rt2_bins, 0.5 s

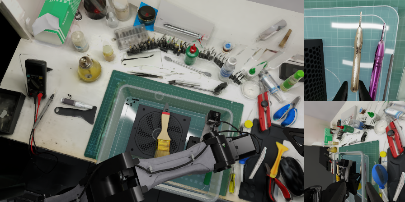R 356 -320 195, 46 71 -54, 1 -61 -79, 32. L 291 -128 21, 23 11 -97, 3 -99 -11, 19. Camera 117 -30 963, 28 8 -96, 27 -96 0

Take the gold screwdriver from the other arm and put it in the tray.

0 128 128 127 128 128 128 166 123 129 174 127 127 127 206
